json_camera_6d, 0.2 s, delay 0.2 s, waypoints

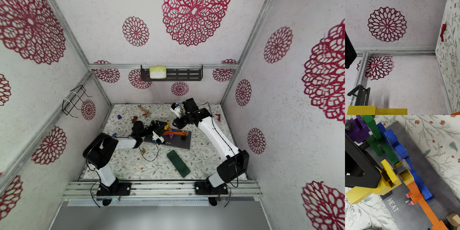R 22 50 764, -52 23 82, 68 -47 56, 37. L -47 80 827, 95 -24 21, -1 63 78, 61. Camera 887, 0 -64 -77
{"right": {"position": [0.022, 0.050, 0.764], "rotation": [-0.517, -0.851, -0.090, 0.680, -0.473, 0.560], "gripper": 0.037}, "left": {"position": [-0.047, 0.080, 0.827], "rotation": [0.321, 0.742, -0.589, -0.013, 0.625, 0.780], "gripper": 0.061}}

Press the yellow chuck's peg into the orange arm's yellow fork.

{"right": {"position": [0.023, 0.050, 0.763], "rotation": [-0.520, -0.850, -0.091, 0.678, -0.474, 0.562], "gripper": 0.037}, "left": {"position": [-0.048, 0.081, 0.832], "rotation": [0.328, 0.730, -0.600, -0.008, 0.637, 0.771], "gripper": 0.019}}
